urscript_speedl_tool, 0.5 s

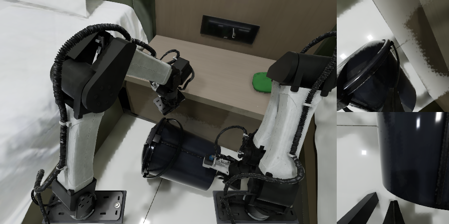R 185 702 212, -42 90 9, 32 6 94, 0. L 1 572 447, 2 96 27, 81 -18 56, 0. Camera 914, -1 80 60, 100 1 0

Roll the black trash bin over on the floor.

speedl(in_tool([0.044, -0.031, 0.041, 0.17, 0.26, -0.34]), a=5) # right
rq_move(255) # right
speedl(in_tool([-0.034, 0.020, 0.043, -0.06, 0.06, -0.14]), a=5) # left
rq_move(255) # left
